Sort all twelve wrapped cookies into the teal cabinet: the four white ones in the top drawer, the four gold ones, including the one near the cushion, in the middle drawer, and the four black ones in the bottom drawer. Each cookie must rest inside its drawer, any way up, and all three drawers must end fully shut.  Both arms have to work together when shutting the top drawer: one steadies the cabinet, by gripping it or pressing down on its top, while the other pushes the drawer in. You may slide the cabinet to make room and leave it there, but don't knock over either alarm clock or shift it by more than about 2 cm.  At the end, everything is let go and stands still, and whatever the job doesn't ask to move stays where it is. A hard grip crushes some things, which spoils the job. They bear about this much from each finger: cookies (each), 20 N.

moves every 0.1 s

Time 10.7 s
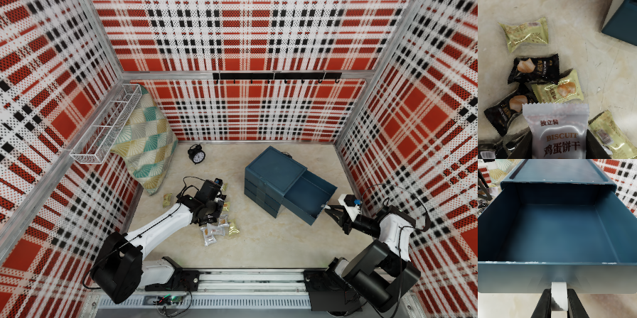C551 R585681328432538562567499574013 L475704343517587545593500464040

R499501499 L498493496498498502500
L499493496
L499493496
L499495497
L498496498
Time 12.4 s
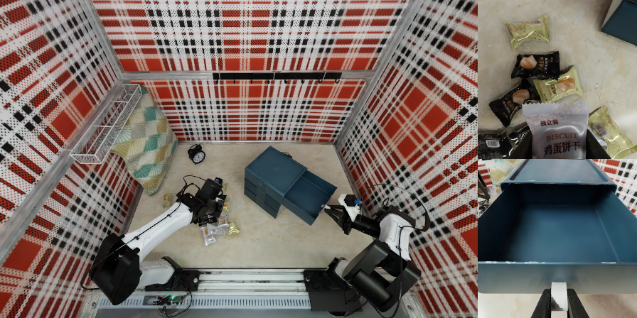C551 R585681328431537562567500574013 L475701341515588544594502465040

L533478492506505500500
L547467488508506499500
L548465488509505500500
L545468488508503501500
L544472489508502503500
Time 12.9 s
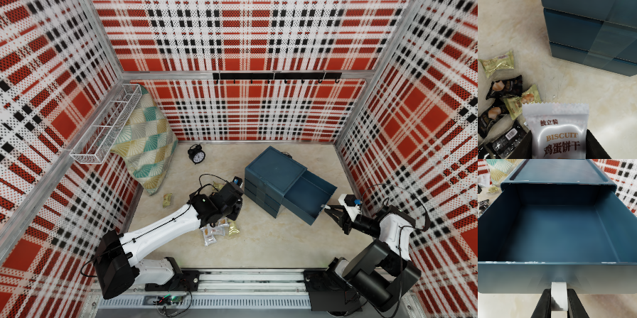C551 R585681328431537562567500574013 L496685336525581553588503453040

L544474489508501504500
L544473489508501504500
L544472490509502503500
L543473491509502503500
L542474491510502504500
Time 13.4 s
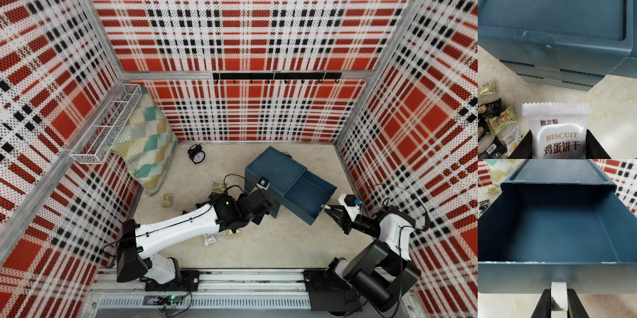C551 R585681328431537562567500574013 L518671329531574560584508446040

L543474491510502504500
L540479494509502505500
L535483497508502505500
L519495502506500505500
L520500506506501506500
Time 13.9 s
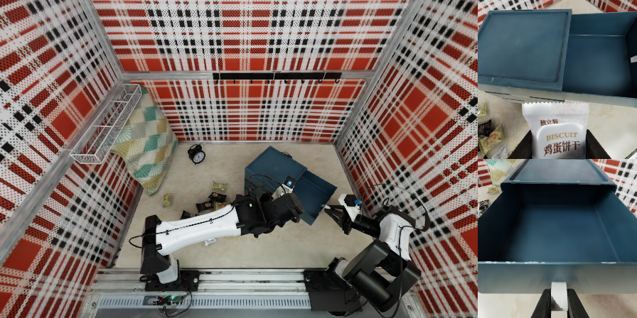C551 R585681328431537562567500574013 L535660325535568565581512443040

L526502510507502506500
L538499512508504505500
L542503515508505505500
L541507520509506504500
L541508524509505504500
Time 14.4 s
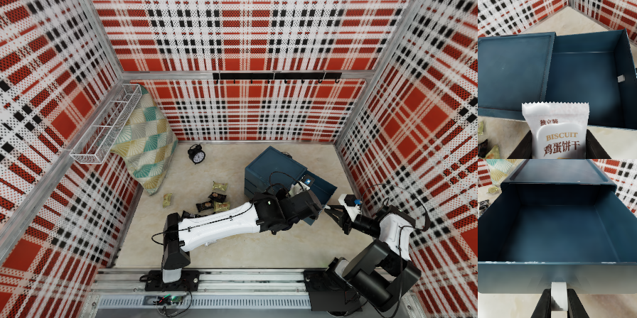C551 R585681328431537562567500574013 L548658329537563568578519440040

L542509526509506503500
L544508529509505502500
L542509531509505501500
L538517532507504502500
L535526531505503503500
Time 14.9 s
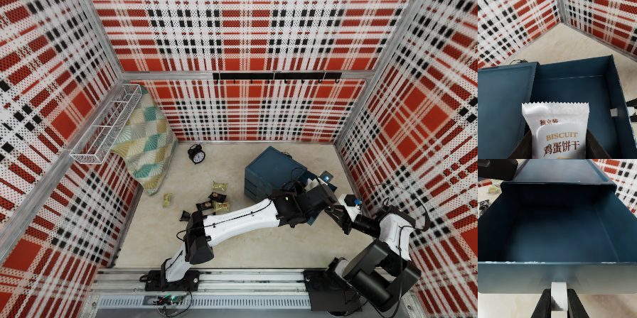C551 R585681328431537562567500574013 L563660337541557571574525438040

L532532530503503503500
L526538527501502504500
L519540523499502503500
L514537519498501503500
L512532517
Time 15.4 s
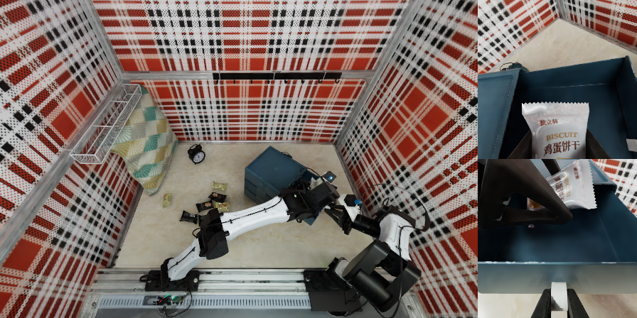C551 R585681328431537562567500574013 L570671345538559571572529437040

L511526514
L510524512
L509522511
L509522512499501501500
L508525512
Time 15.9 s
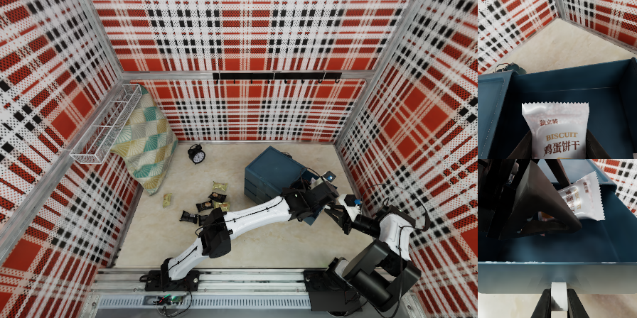C551 R585681328431537562567500574013 L572674347539559571573528437040

L507527511498501503500
L505526510499501503500
L505522510
L505521510
L505521509499501501517
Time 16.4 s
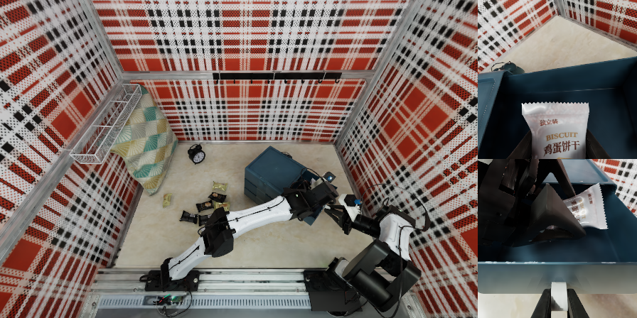C551 R585681328431537562567500574013 L573677348539559571572528437040

L504522508499500502517
L503523508499500502511
L503523507
L503522507
L503523507499501503500
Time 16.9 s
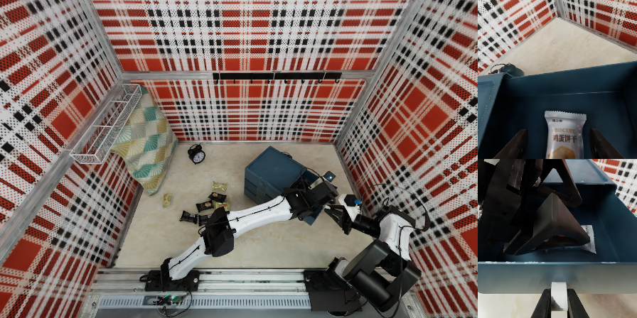C551 R585681328431537562567500574013 L574677349539558571573527437057

L502522506499501503500
L501517503499501503500
L501508501
hold
L501496499
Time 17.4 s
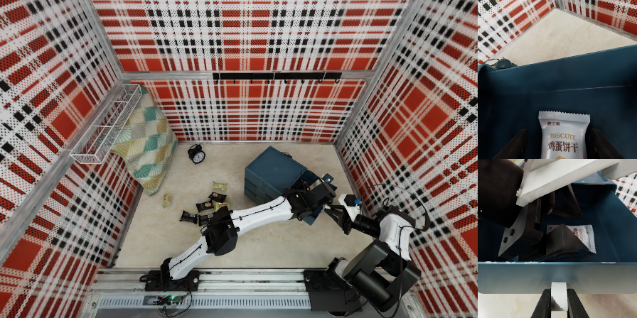C551 R585681328431537562567500574013 L574683350538561570571529436057

L500496499
L500496499
L499497499
L499497499
L499497499
L499497499
L499497499
L499497499
L499497499
L499497499
L499497499
L499497499
L500497499
L500496499
L500496499
L499496500
L499496500
L499496500
L499497500
L499496500
L496479495501500499500
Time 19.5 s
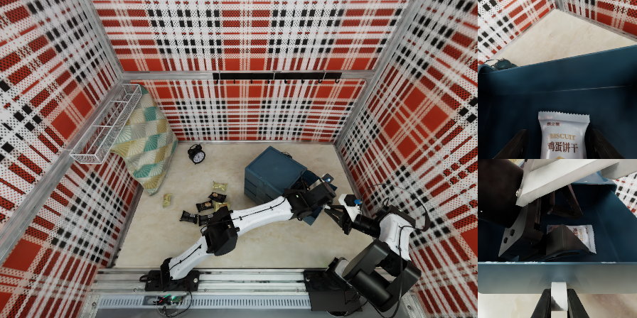C551 R585681328431537562567500574013 L574683350538561570571529436057

L494462490502500498500
L488446481504501496500
L483435474505501494500
L475446470503500496500
L469466471500498498500
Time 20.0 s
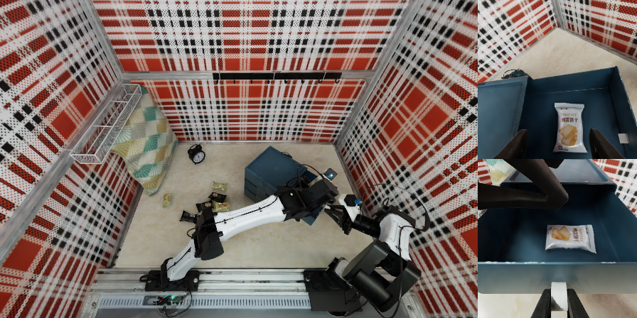C551 R585681328431537562567500574013 L568661342544555571572526435057

L466489476497495501500
L464507479495494503500
L463511480494493503500
L462509480493493502500
L461505480493493501500
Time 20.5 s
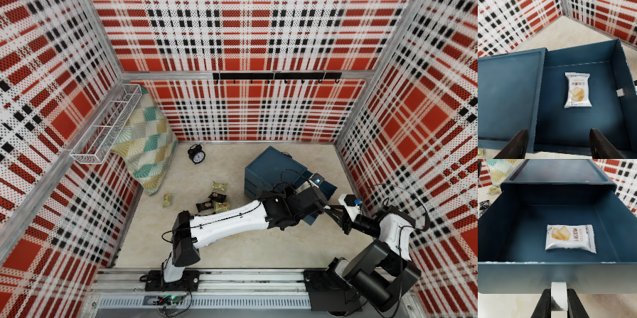C551 R585681328431537562567500574013 L553659332539560569574524437057

L459505481493493500500
L459508482493492501500
L458515487493492501500
L459521492493492501500
L459526496492493502500
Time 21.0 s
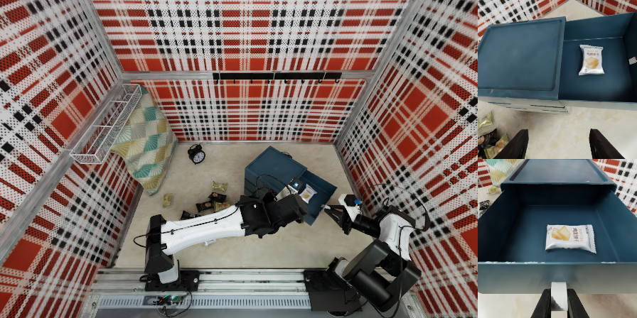C551 R585681328431537562567500574013 L535660326535566567578519441057

L462528500492493502500
L464530506492493501500
L465533509492493501500
L467533509492494500500
L470531509492495498500
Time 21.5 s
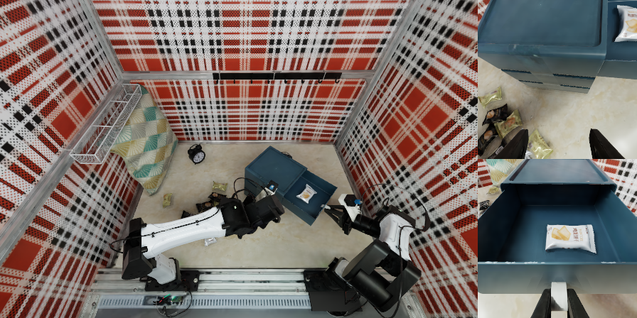C551 R585681328431537562567500574013 L518670327527572563582517445057

L472529509492495497500
L472529509493496497500
L473529509493496498500
L472530509493496498500
L472529509493497499500
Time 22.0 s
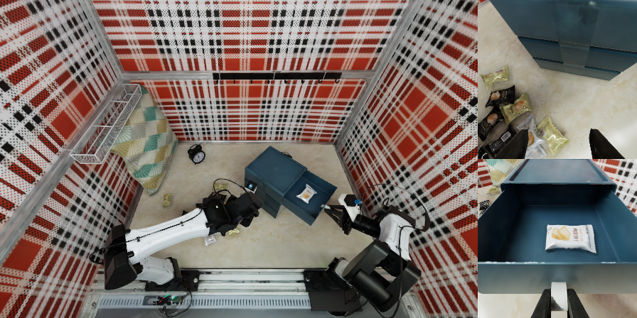C551 R585681328431537562567500574013 L503680331523577559586511451057

L472530509493497499500
L472530508493498499500
L472530508493498499505
L472530508493498499505
L473529508493499499500
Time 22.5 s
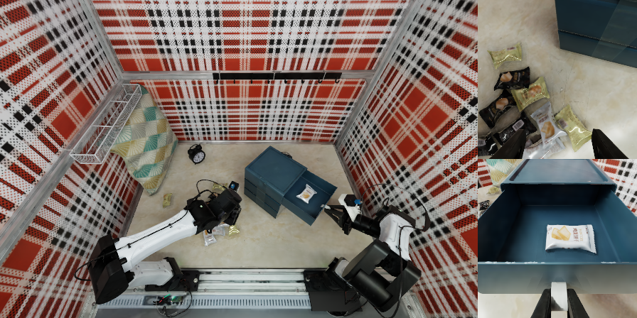C551 R585681328431537562567500574013 L489690334519582554590507457061

L472530508493499499500
L473529508493499499500
L477527507493500499500
L484521505494501499500
L489518504495502499500
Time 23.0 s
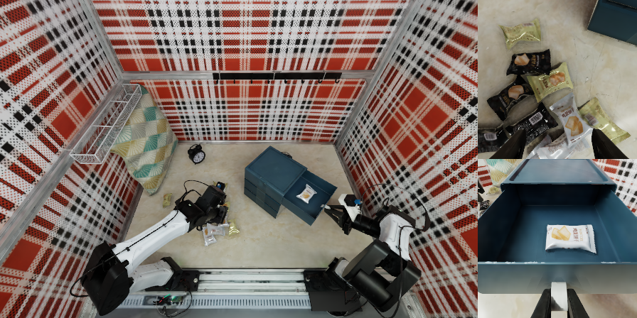C551 R585681328431537562567501574013 L476699336517586548592504461061

L491516503496502499500
L491515503497501500500
L492514503497501500500
L494512503
L495511503
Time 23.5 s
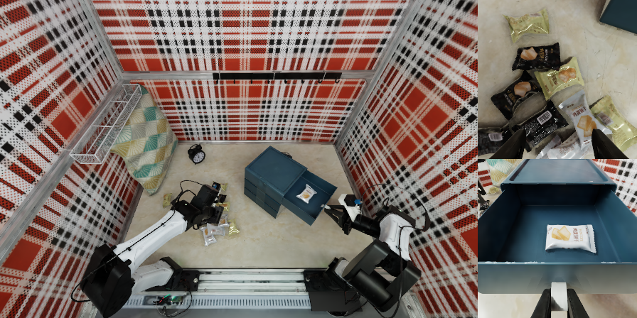C551 R585681328431537562567501574013 L472702338516587547592503462061

L495511502497501499500
L495511502
L495511503497500500500
L497510502
L500508501
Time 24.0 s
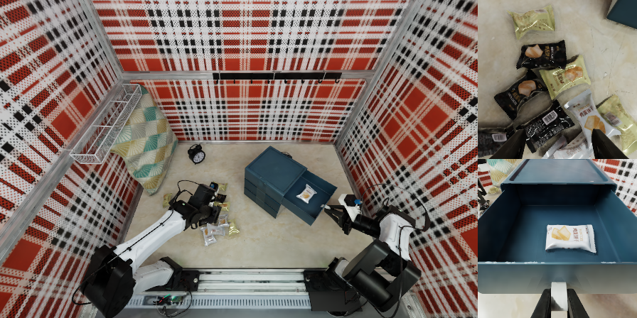C551 R585681328431537562567501574013 L470703338516587546593502462061

L501508500
L501508500
L501508500
L501508500
L500508500
L500507500
L500504500
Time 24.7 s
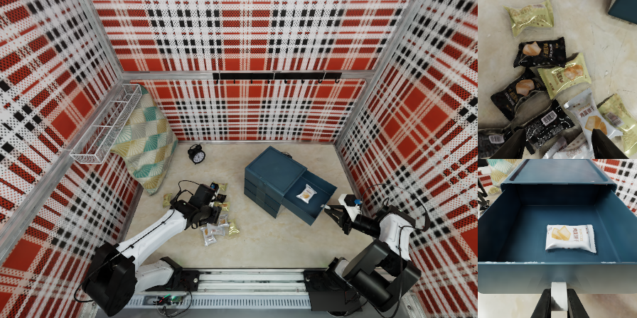C551 R585681328431537562567501574013 L470705338516588544592502462061

hold
hold
hold
L505502498500492500500
L510504495500483500500
L515505493500476500500
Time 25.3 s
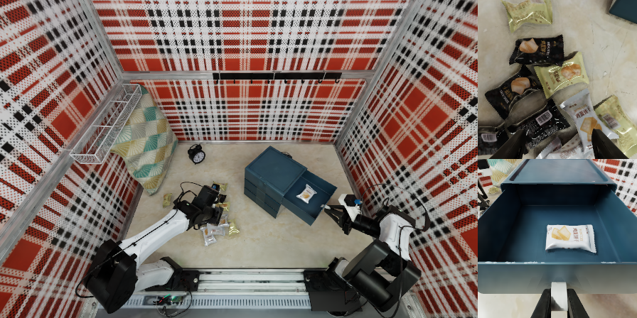C551 R585681328431537562567501574013 L473707337514589544594501467061

L514503494501471500500
L511500498502466500500
L510496500504464500500
L508496501504464499500
L505498500504464500500
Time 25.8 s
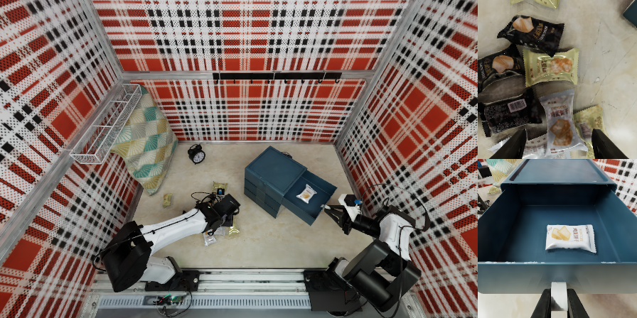C551 R585681328431537562567501574013 L481710334499590544600502498061

L500507500504472501500
L498515500504481501500
L495519500504489501500
L494520501503493501500
L495518502503496502500
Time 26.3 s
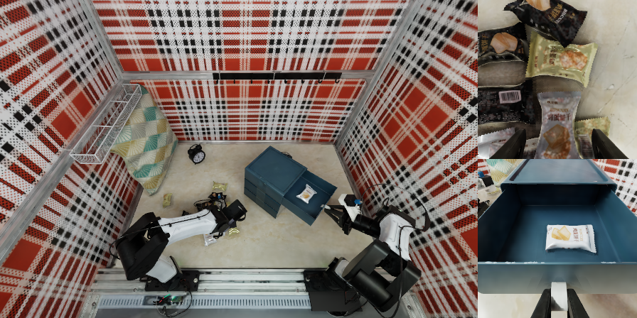C551 R585681328431537562567501574013 L482718333492589544599502516061

L498515503503497502500
L498513503503498502500
L497513502503498502500
L496509501503498502500
L496506500502498502500
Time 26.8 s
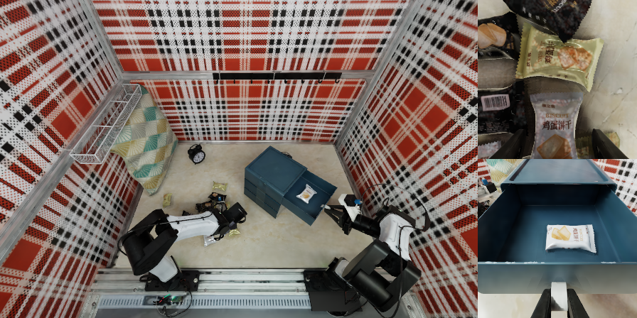C551 R585681328431537562567501574013 L482723334492589546599500517061

L495503499501498503495
L495502499501498503495
L494502498501498504495
L494502498501499504495
L494501498500499503495
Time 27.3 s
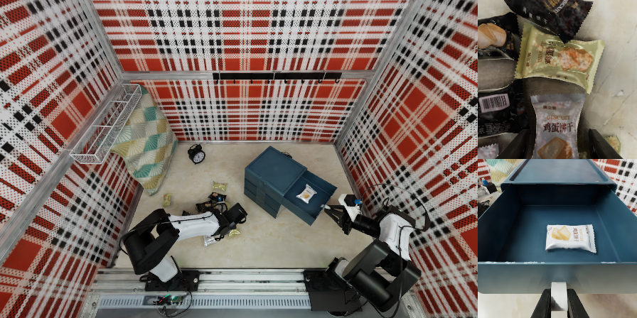C551 R585681328431537562567501574013 L482723334491588547598500518053

L495501498500499503495
L496501498500499502495
L498500499500500501495
L498500499499500501495
L499500499499500501495
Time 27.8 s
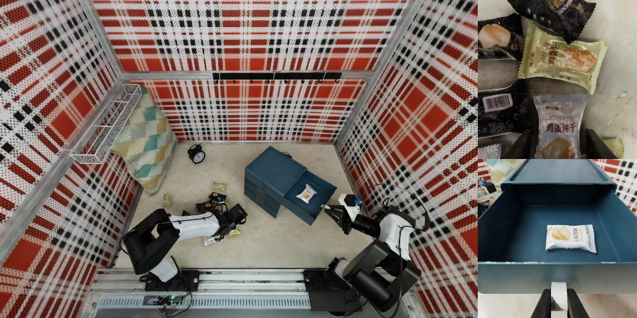C551 R585681328431537562567501574013 L482723334490588547598501519048

L499500499499500501495
L499500500499500500508
L500481499
L501463499
L508443496
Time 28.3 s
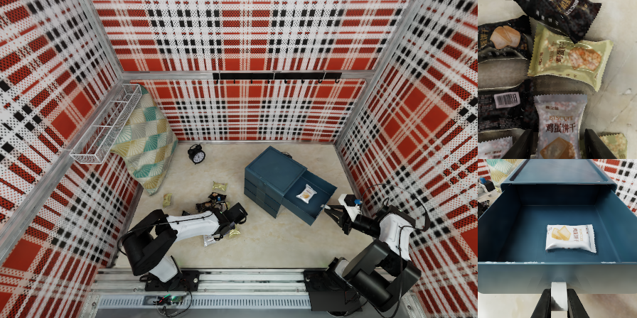C551 R585681328431537562567501574013 L480719333487588545598505519047

L515429496502500497500
L514445495
L504467493
L495487494
L496492497
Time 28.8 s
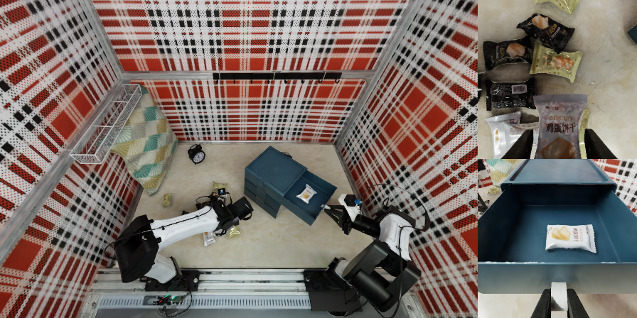C551 R584681328431537562567501574013 L484705331488588545598504518047

L501490502
L503489504503500497500
L505489505503500497500
L505489506503500496500
L505489505503500497500
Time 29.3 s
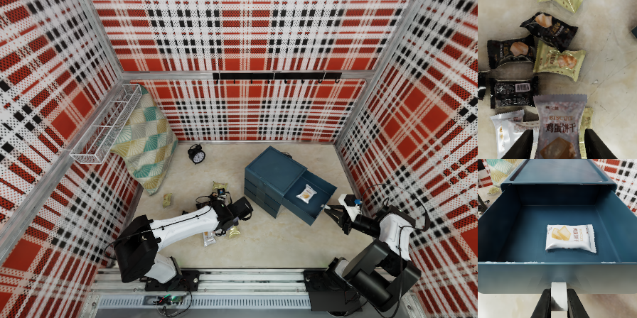C551 R584681328431537562567501574013 L484704331488589545598504518047

L504491504503500497500
L503495503
L501498502
hold
hold
L517488498502506498500
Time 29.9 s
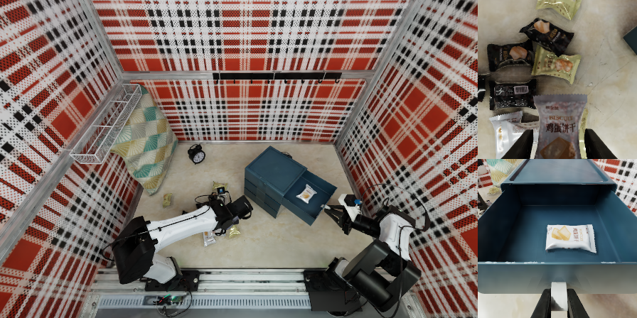C551 R584681328431537562567501574013 L485702332489588547598502518047

L532476496503511497500
L546464494504516496500
L550460493505519496500
L548464492504519499500
L546469491503520501500
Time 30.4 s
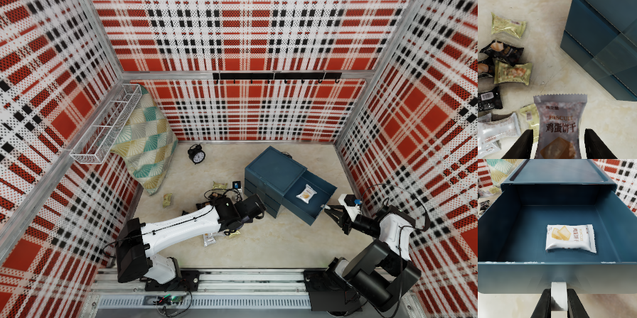C551 R584681328431537562567501574013 L504685330510583555600490497047

L548471491503520502500
L549470491504521501500
L550470491504521500500
L551470491504522500500
L551473491503522500500
